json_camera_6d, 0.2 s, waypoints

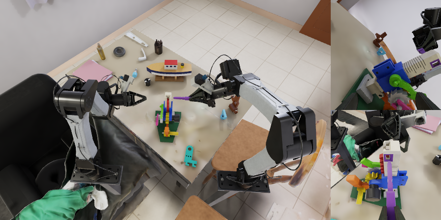R 110 -50 806, -86 21 46, 6 -86 51, 10. L -101 -55 907, 100 -6 5, 6 2 -100, 69. Camera 857, -1 -53 -85
{"right": {"position": [0.110, -0.050, 0.806], "rotation": [-0.502, -0.464, -0.730, 0.056, -0.859, 0.508], "gripper": 0.010}, "left": {"position": [-0.101, -0.055, 0.907], "rotation": [-0.062, -0.998, -0.028, 0.056, 0.024, -0.998], "gripper": 0.069}}

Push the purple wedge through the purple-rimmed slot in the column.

{"right": {"position": [0.110, -0.049, 0.807], "rotation": [-0.514, -0.466, -0.720, 0.061, -0.857, 0.512], "gripper": 0.000}, "left": {"position": [-0.087, -0.052, 0.914], "rotation": [-0.011, -0.981, 0.191, 0.015, -0.191, -0.981], "gripper": 0.070}}
